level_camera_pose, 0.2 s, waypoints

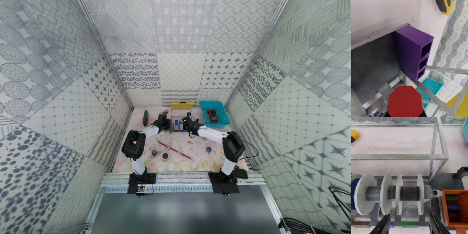R 113 749 529, -2 67 74, 100 0 2, 47. L -65 786 567, 33 66 67, -1 -71 71, 18. Camera 887, 0 77 63, 100 0 0
R528687382498567574600500502047 L484696392533566567499429571018

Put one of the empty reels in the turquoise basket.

R528689383498567574600500503048 L484696392533566567499429571009
